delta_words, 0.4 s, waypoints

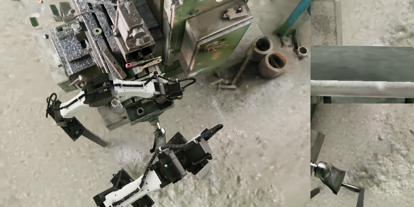R 122 985 95, 32 89 33, 70 2 -71, 94. L 37 1313 359, 12 99 6, 42 1 -91, 39. Camera 1290, 0 97 26, 100 0 0

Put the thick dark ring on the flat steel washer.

R right 0 L left 3 up 5 tipaway 0 close 9
